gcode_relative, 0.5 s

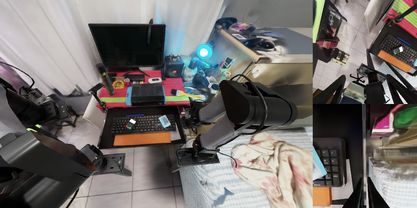R 210 -246 -61, 35 0 -93, -1 -100 0, 12. L 119 351 207, 15 8 -98, 50 -87 0, 92. Camera -85 2 570, 60 -8 -79, -9 -100 4

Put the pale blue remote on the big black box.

T1 G91 G1 X14.6 Y28.0 Z54.2 A-1.1 B-6.0 C4.6 S17.0
